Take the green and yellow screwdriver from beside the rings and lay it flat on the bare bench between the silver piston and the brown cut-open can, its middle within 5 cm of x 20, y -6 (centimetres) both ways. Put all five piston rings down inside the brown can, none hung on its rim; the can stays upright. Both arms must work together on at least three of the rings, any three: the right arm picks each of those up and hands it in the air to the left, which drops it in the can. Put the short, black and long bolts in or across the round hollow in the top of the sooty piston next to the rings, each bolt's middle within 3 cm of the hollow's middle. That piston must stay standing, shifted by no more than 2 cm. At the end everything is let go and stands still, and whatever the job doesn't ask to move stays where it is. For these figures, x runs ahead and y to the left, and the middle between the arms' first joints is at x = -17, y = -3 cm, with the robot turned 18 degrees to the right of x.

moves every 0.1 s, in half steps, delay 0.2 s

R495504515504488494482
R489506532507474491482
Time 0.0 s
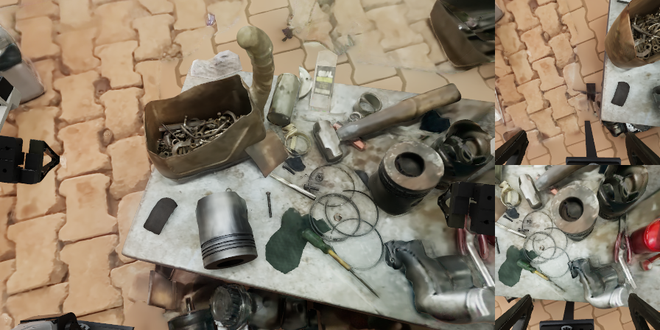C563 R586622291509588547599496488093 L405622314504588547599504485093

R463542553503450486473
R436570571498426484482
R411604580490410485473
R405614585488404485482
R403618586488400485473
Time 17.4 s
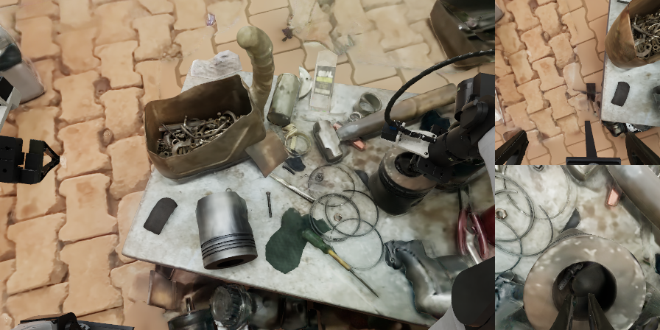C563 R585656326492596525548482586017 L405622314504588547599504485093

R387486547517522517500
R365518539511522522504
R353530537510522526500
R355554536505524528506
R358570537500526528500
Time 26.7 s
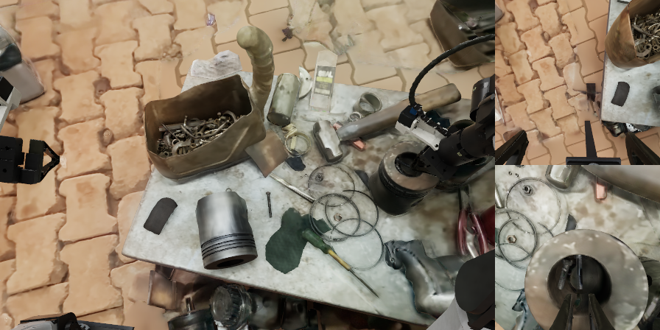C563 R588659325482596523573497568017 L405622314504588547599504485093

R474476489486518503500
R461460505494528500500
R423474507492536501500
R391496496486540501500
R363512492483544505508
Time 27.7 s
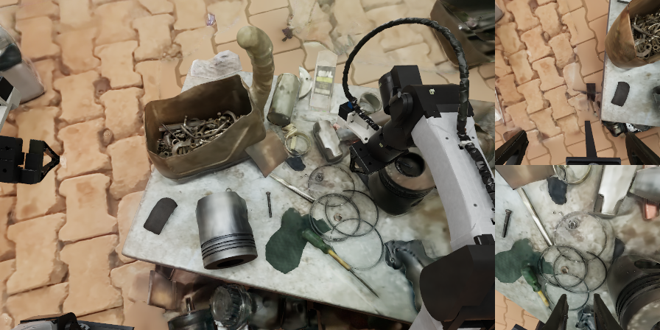C563 R550661325486598513588506547029 L405622314504588547599504485093

R363560492510564509500
R362560495512562508500
R377562493511548506500
R392574489507534506500
R441568491501524502500
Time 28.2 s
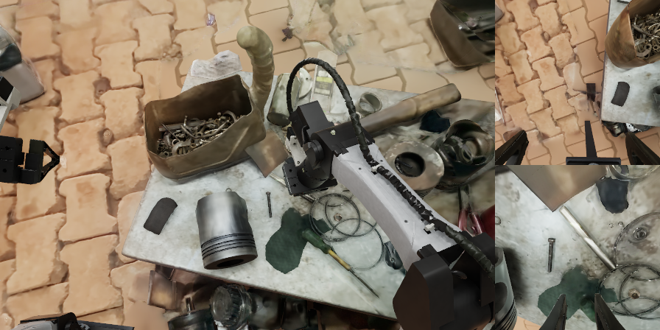C563 R518676318488598517597508521029 L405622314504588547599504485093

R477560496497518497500
R500536504499514496500
R506518509501512497500
R509514505501508497500
R508514503499508498500
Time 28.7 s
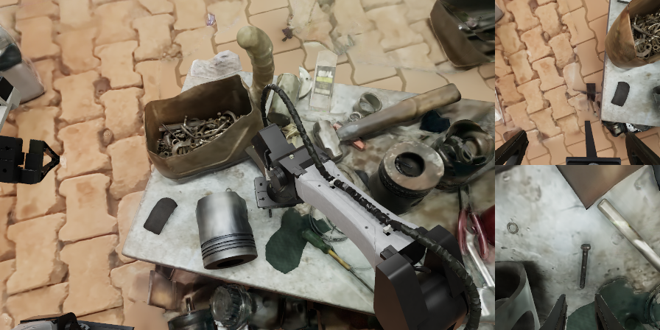C563 R511683316489598517598509515029 L405622314504588547599504485093

R510516503499506496500
R510514503499506496500
R509514501
R506512500
R504506500
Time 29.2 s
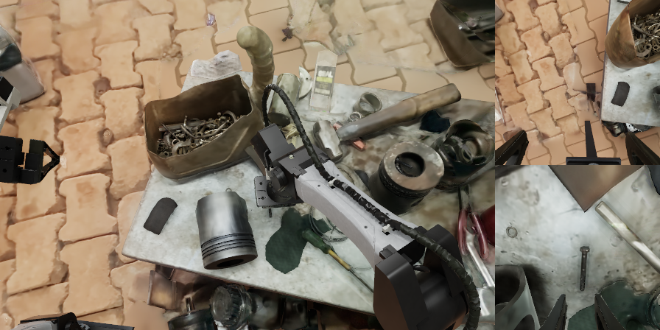C563 R512684316490598517599508513029 L405622314504588547599504485093

hold
hold
hold
R497502508503504501500
R493506514505506502500
R489518515506506504500
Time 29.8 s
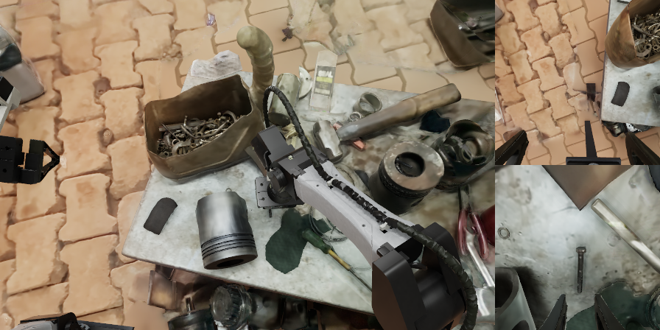C563 R512685316491598517599507512029 L405622314504588547599504485093

R488530513505504502500
R491538506
R496538501500500500500
R497532499
R496526500
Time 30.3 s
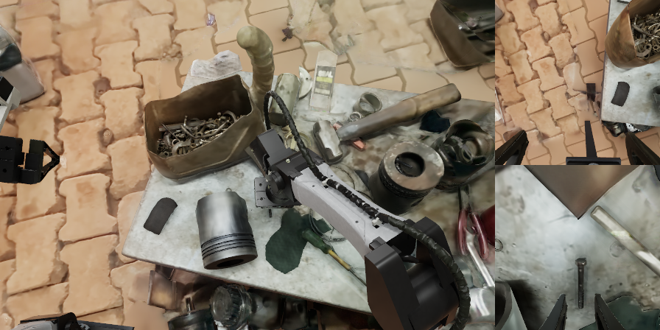C563 R512690318491598518599508509029 L405622314504588547599504485093

R496524500
R497524499
R499522496
R501522491498498501500
R501522491
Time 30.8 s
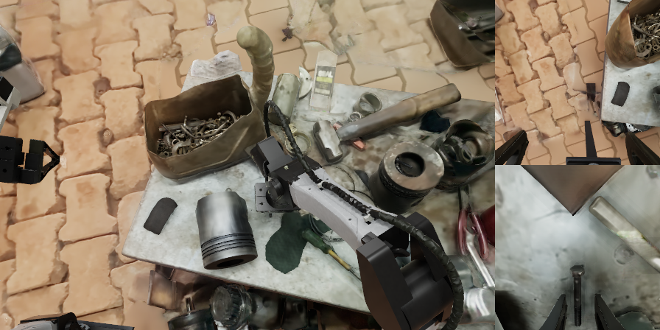C563 R512695318491598518599508509029 L405622314504588547599504485093

R499522492
R499522492
R499522492
R499522492497498499491
R499522492497498499491
R496524491496498500485
R496522491496498501490
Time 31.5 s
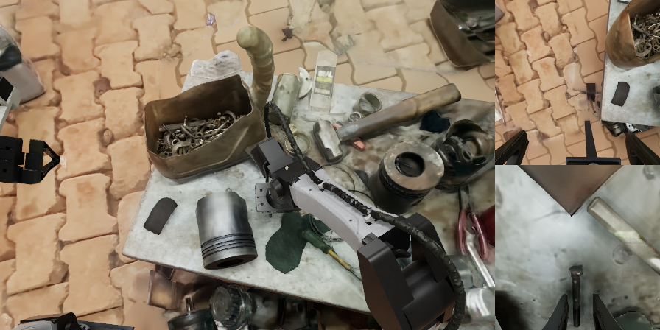C563 R513695318492598520599506509021 L405622314504588547599504485093

R496522491494498502494
R494522490494498502500
R494522490494498502488
R494522490494498502488 L501500502
R498524484492498501491 L523500508504520499487
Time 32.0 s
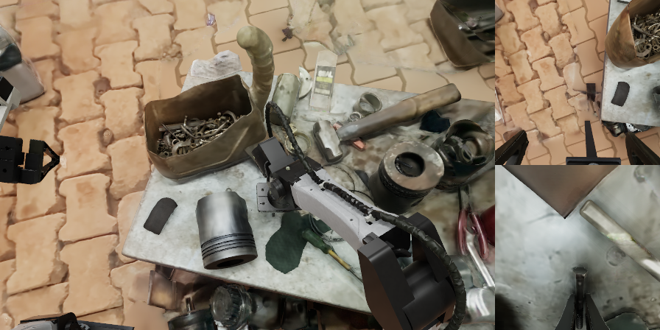C563 R514695318492598520599506508010 L405622314504588547599504485093

R500524478489498500491 L543500515508536499487
R499508477487498499491 L597516522509574496478
R501492476486498497491 L647532523510606494484
R502466473484498498491 L686550518508632493476
R502438473486498497491 L699558518505642491484
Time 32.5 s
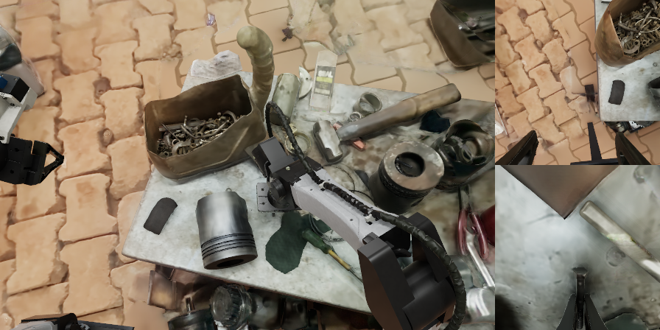C563 R514695318493598520599506508010 L416624316517587546591504459066

R500408478488498498491 L701562519504644490483
R497388488494498500491 L699562518504642490491
R502372499501492504491 L703552540517624484495
R511366506509486505491 L710540558532608477500
R569372507510484503491 L704550548534590471500
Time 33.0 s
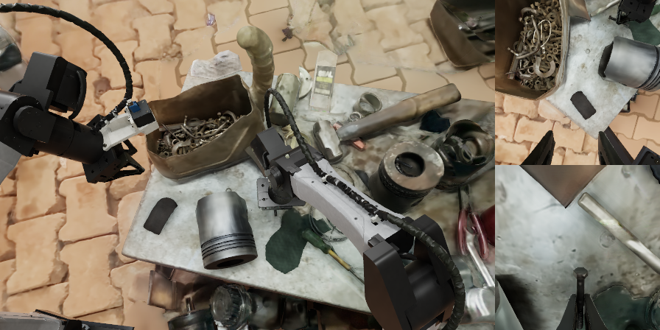C563 R514685317495599514600504508010 L456640322547588512528499404043

R623378511509486501491 L698562531531578470500
R671386514508490499491 L689576515528572472500
R684394513509490496491 L688578511526568473500
R678398509509486496491 L674576515520560475500
R670398510509484496491 L659574514515552479500
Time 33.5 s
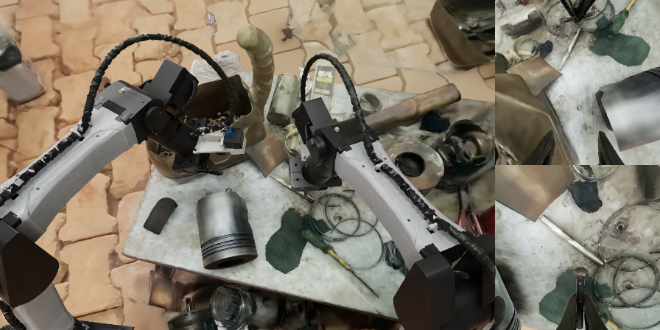C563 R543669323497599517600502506010 L498659327559581495474513405043

R665394514512484497491 L613552513510536483500
R665394514512486497491 L571532510506522487500
R645414528518492497491 L543528515502512488500
R625444543520496496491 L538532526500508489500
R564488520509494501491 L537550533497506493500
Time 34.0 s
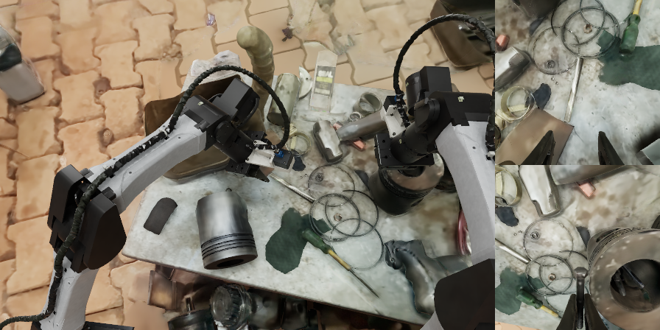C563 R582653329503597526600497501010 L516669331562578490459522412043

R514510499499490503491 L534564532494506496500
R484504491498488505491 L528554521494506496500
R481494495501490504491 L522536513494506496500
R483484500504490505491 L514524503494506496500
R483484500504492505491 L510518498494504496500
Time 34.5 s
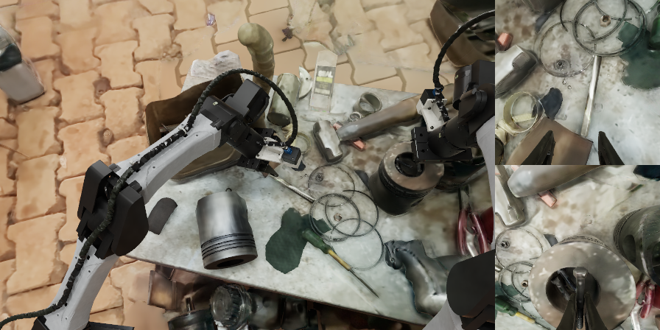C563 R589656330503597525600496501010 L521677336562578490458523412043

R483482500506492504491 L506516493494504496500
R483482500505492502491 L506516493494504496500
R485482500505494502491 L506516493494504496500
R489482500505496502491 L506516493492504497500
R495484498 L506516493494504496500
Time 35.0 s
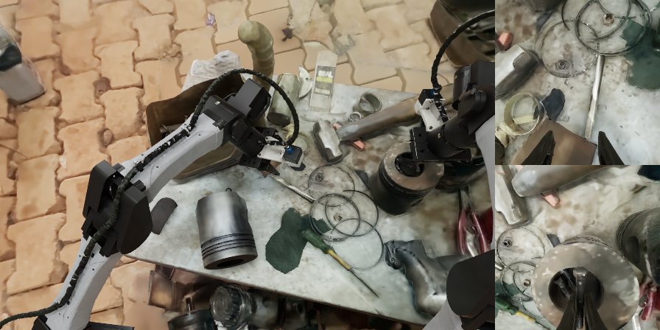C563 R587656330501597525600498504010 L521677337562577490458523412043

R499484496 L505516496495502498500
R501484497 L502512499
R501488497 L500506500
R501494497 L498504501
hold
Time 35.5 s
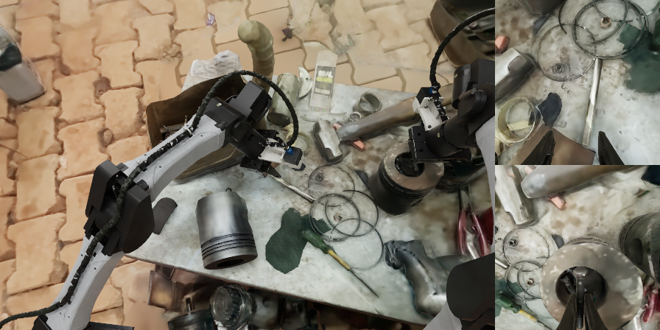C563 R586653330500596527600498505010 L522679336564576487457521412043

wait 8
L509498494502502499500
L517496489505502496500
L537494442505510496500
L556490398503516497500
L571476353500524500500
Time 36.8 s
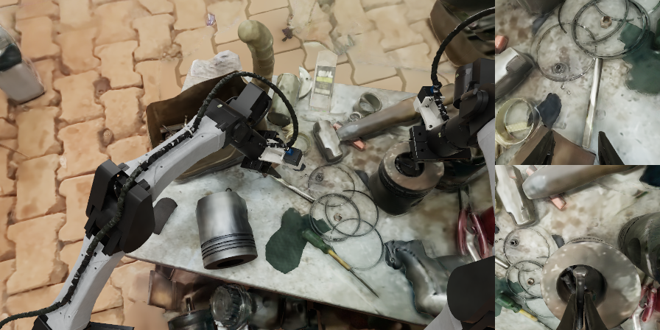C563 R586653330500596527600498505010 L523683334564576487456522413043

L586456332501526497500
L590434342510526492500
L583426357512524487500
L558444402511516489500
L532468434507508495500
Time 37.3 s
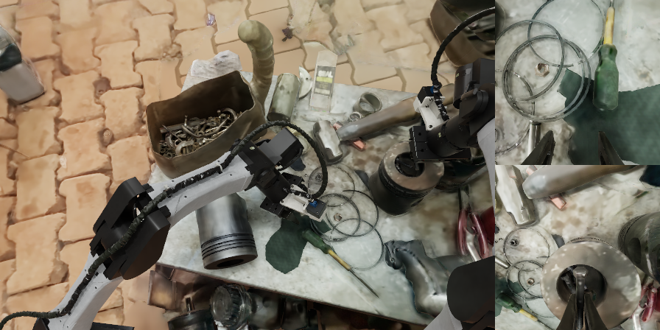C563 R586653330500596527600498505010 L537686303558576472439517423043

L512474470506502498500
L504466494506496498500
L507456501509496494500
L505456502509496494500
L504456500507496497500
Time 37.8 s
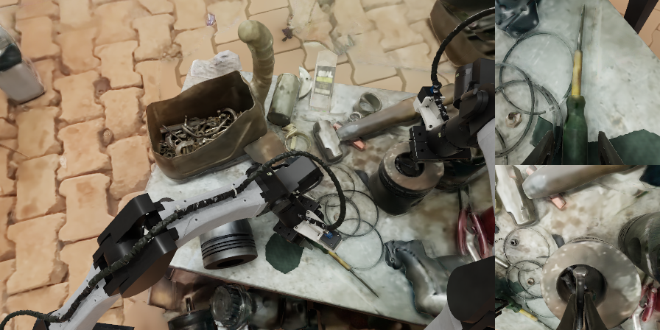C563 R586653330500596527600498505010 L541688294557576468435518426043

L505452502507496497500
L505452502507498495500
L503462503505498496500
L503480501
hold
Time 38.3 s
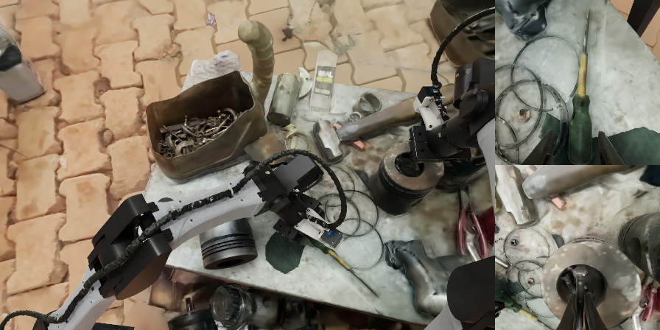C563 R586653330500596527600498505010 L541683295559576472437521425043

L499506498
L502506499
L502506499
L502506499
L501508497
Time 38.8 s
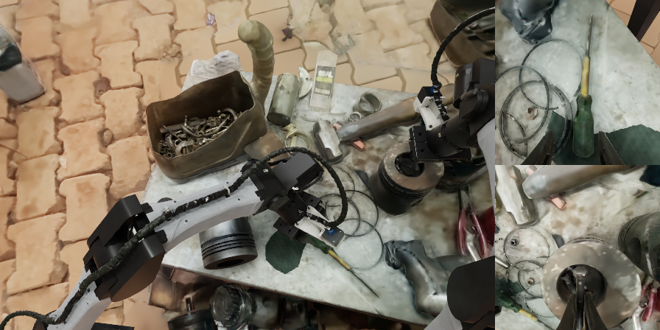C563 R586653330500596527600498505010 L541681295559576472437522425043

L501508497
L501508497
L501508497
L499508498
R503508507502500499491 L503510497500504500500
R503514514504500499491 L507514495502506499500
R502522510502500499491 L511528496503508497500
R502524506500498500491 L516544496503508497500
R502516506500500500514 L509562494500506500500
R501506508502500499508 L499572492
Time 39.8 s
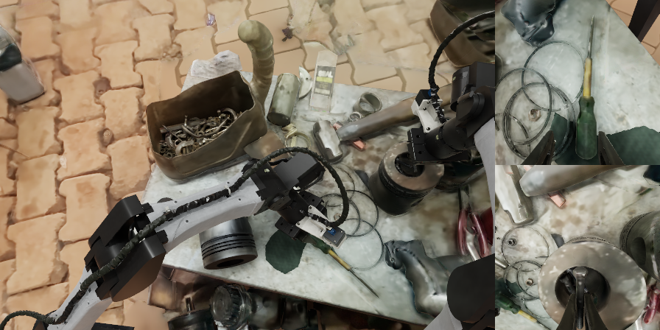C563 R586657329500597525600499505010 L542683295559576472437523426043

R501500508504498499506 L494558491497504503500
R501502504502498499500 L492544490
R498490490494500500500 L497528493
R495478476488500503500 L497520493
R499452496498500501500 L495520493498504501471
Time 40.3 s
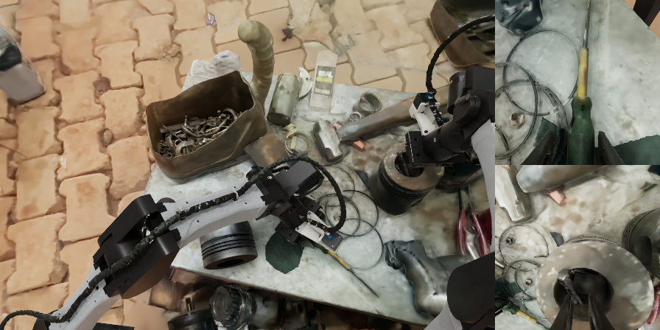C563 R586657328499597524600499505018 L542689295558576472436522426043

R504438522508500499500 L494522491498504501471
R505458524507498497500 L494522491498504501484
R504488516 L494522491499504503492
R501514502494500500500 L493522492497504503492
R501518504494500500500 L490522491498502505492
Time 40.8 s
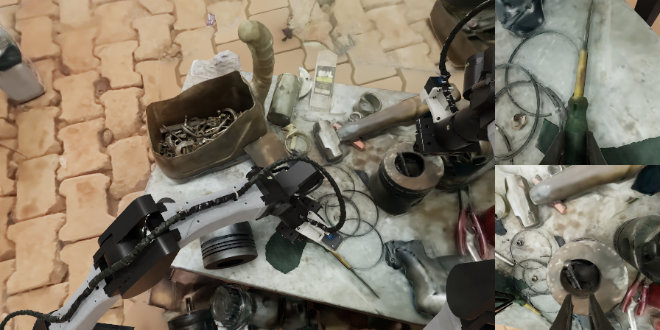C563 R586646330501596529600498505018 L543689295559575472436523427022

R502514506 L481510486494500511490
R500514506 L474498483490498517490
R500512506 L468446495489488511490
R500506506 L467394509493476503490
R501498508503502501500 L426362514491462504490
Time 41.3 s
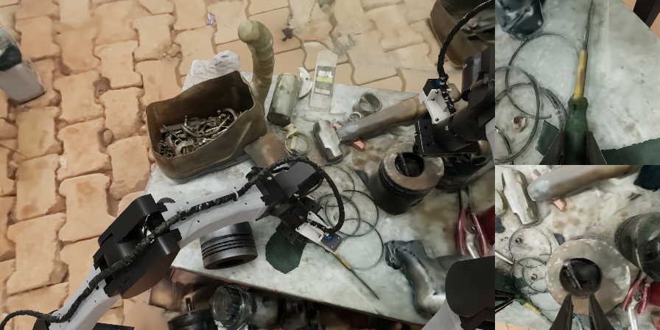C563 R586649330500597526600498505018 L541689294558576470436520426022

R500492511506506500500 L395332523491450499490
R472492494506514500500 L376316534492442497490
R442494478506518500500 L369318544493436494490
R399514458503516501500 L374334552496430491490
R376516448504514500500 L378352551496428489490
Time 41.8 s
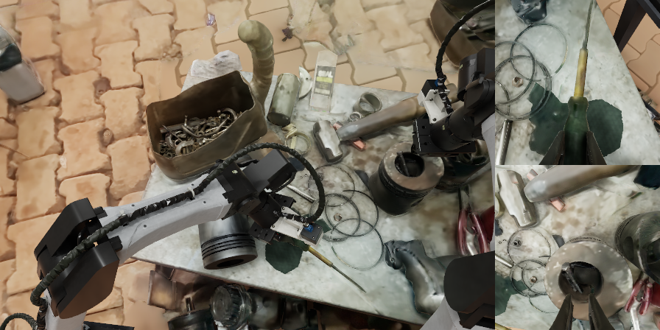C563 R581653328502597523600498501018 L518667295561577481458511410022

R380546453499514503507 L368392553494418490490
R394578460491516504507 L355424553492408490490
R406608471484516504506 L340462547487402494490
R407620472482516503500 L336478548487400494490
R422620473481510501500 L338484552491398493490
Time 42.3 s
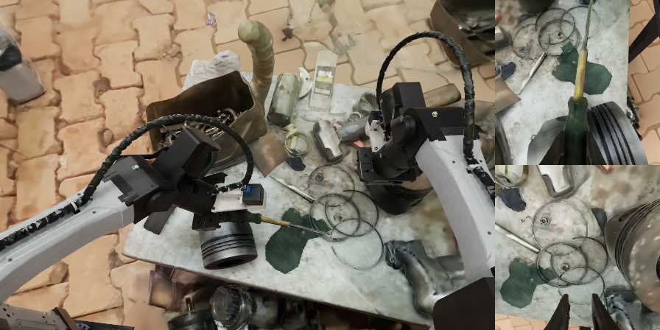C563 R559665318501599513600499499024 L491658301563577503501502400022

R440620468480504497500 L338486552493400494490
R471580477487504499500 L365478562506412489490
R489544487494504500500 L389472572516424487490
R497514497 L442498570521448487490
R499506498 L486518568523466487490
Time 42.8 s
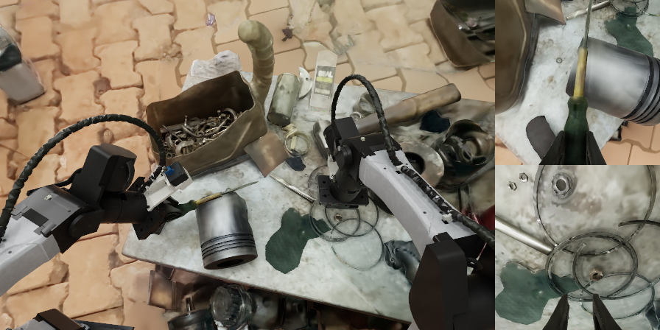C563 R548684312502600501600498498025 L457663308552579531558494419022

R500506494 L519540564525480488490
R501506491 L534552564525486488490
R500506489 L538556558522490489490
R500506489 L537552556522492489490
R501502491 L531538550519492493490
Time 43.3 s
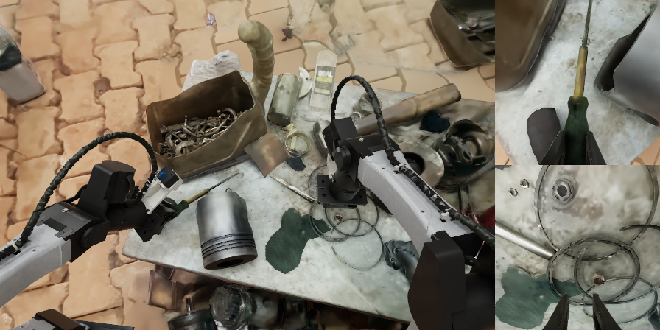C563 R547685313502600502600498497025 L457683310549581533564493424022

R499498496 L524528540515494494490
L517504536515494494490
L504506520508492499490
L495506509503492501490
L491508504499492503490
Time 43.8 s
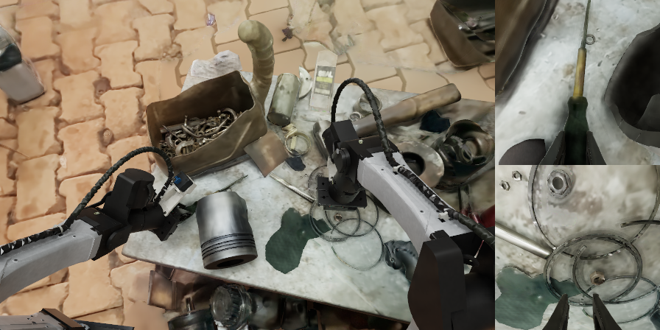C563 R548686312502600501600498497025 L462690315552577537563494423022

R500496500 L491508504498492505490
L491508504498492505490
L490508502498492505490
R500496500 L490508502498492505490
R501496502 L490508502498492505490
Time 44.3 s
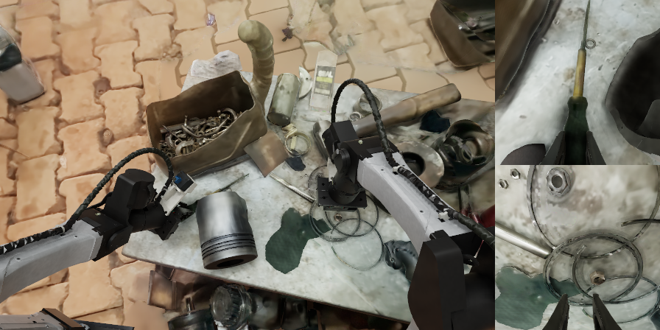C563 R548686312502600500600498497025 L462690315552576538564495423022

R501496502 L491508499498494505490
R501494502 L491508499497496503490
R499496503 L491506499
L491506499
L491506499
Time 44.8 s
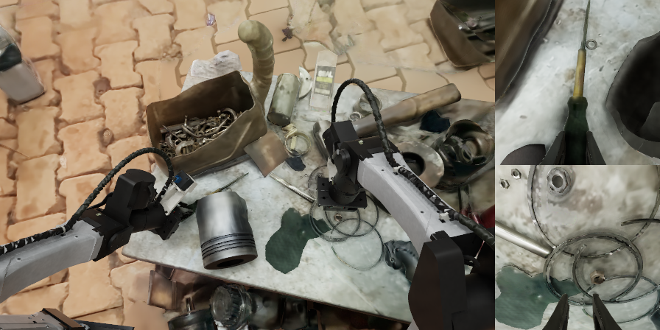C563 R548685312502600501600498497025 L462690315552576539565495424022

L491506499
R496504510504510499500 L491506499497496503515
R491508521506522500500 L491506499497498503515
R488526520506520500500 L492506497497498503512
R487546516504514500500 L504486505
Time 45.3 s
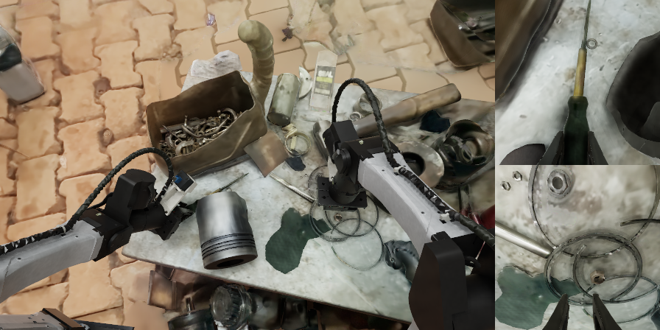C563 R547685312502600502600498493025 L460693314548580536566494425035

R490556506499508498500 L497482488498502501500
R494560496495504498500 L486484471489504504500
R498558494493502499500 L478448466489504504500
R500556494493502499500 L475412469492504501500
R499554492492502497500 L477376479
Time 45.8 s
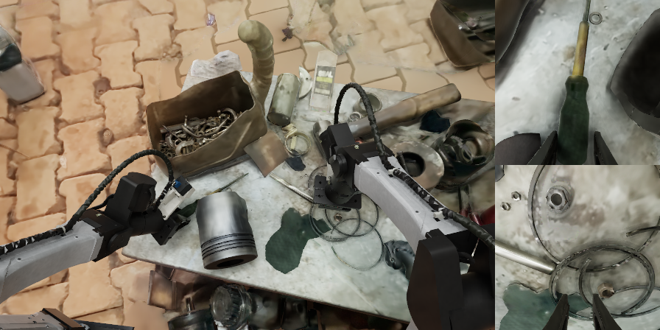C563 R546690314501600505599500487025 L458694309545584531566492426035

R499554487492500497500 L484354491508506493500
R501546487490500497500 L492346497507500484500
R499540487490500497500 L497346499504492479500
R499532492492500497500 L540344510503476458500
R499530492492500497500 L584340516502464439500
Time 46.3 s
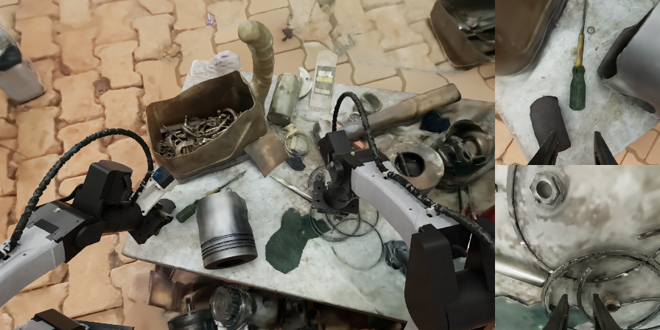C563 R546694313501600505599499487025 L452668308545582534570491429035

R501530491492500497474 L631360504493460423505
R500530489492500497474 L665372492489460412505
R500524489492500497490 L676378488486458406505
R501518491493500499500 L678376492485454403500
R500518489493500499500 L674388489482458406500
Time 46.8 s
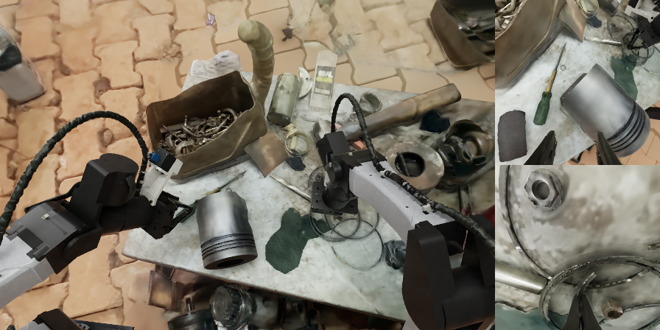C563 R546695313502600504599498487003 L473654304562569537575462445041

R501518487491500499500 L673396485479462409500
R502504473486500497497 L655424484485474429500
R505490459479502496497 L639444486489484446500
R488452464480520508497 L596442503499490460500
R471412475482538520497 L564430515506492465500
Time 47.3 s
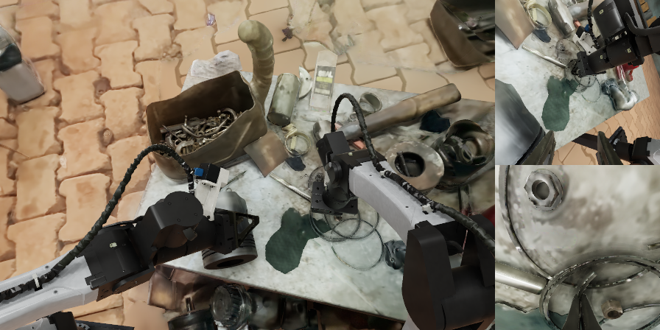C563 R546695313503600503599498487003 L503654295575554538565432467042

R449376501490566539497 L538414519511494468500
R433352520499590552497 L530412516512498470500
R429336526503606561497 L528422510511500474500
R429322528503616568497 L525426509512500476500
R432314534506620569497 L525428509513502478500
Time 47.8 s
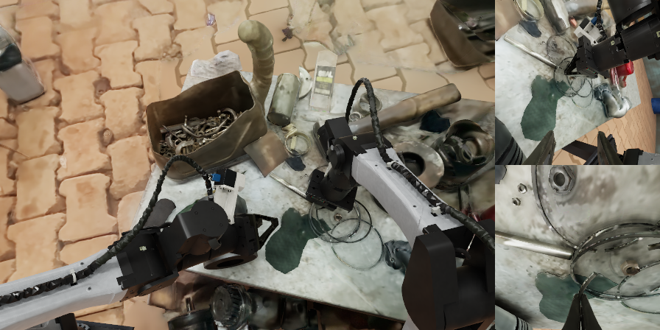C563 R538681313483598498587514452003 L508654295576551540563428471042

R432314536507620571497 L525428509513502478500
R441332524509598561497 L522436506511502478500
R451348511513576553498 L514454503509502484500
R463392500510546537498 L506474500505502491500
R476428494507526523498 L503484497
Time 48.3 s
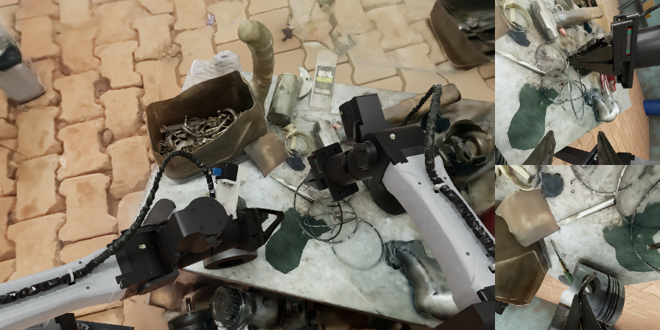C563 R527653317456586524527538412003 L511647297580542542557424468042

R489454500508514514498 L500490496
R494462502508506510498 L500492496
R496462501511502506498 L499494498
R497458503513500506498 L499494498
R497458503513500506498
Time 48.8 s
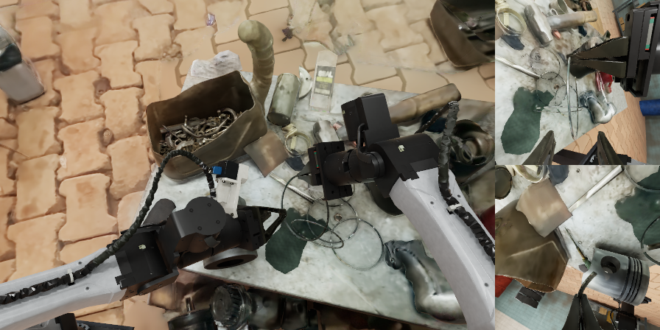C563 R525650317453585526518537409003 L512646297581541543556424467042

R496458501513500506498
R497460503513500506498
R499464503512500504498 L499504498
R499478503508500503498 L499504498
R500490504 L498504501
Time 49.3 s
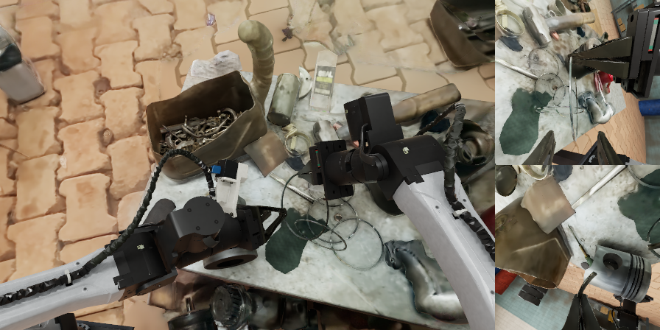C563 R525646317452582530516542411003 L512645297581540543555424467042

R500498504 L498504501
R500498504 L498504501
L498504501
L498504501
R501506502 L498504501
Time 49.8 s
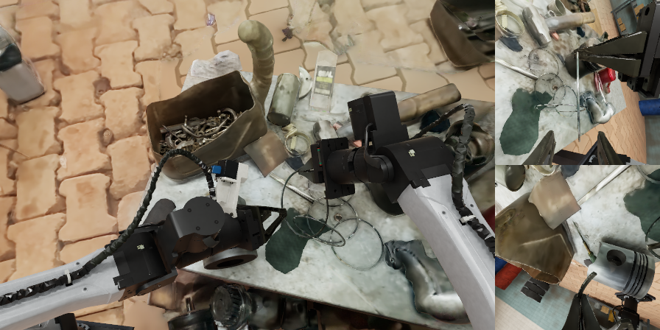C563 R525645317451582531516543411003 L512645297581540543555424466042

R501506502 L498504501
R501506502 L498504501
R501506502
R500506500
R500506500
R501506502 L516504509499500498500
R500506500 L533504517500500496500
R500506500 L546514523499500498493
R500506500 L553528524498500501493
R500506500 L539526517498500501482
R502504499 L523516510500500500486
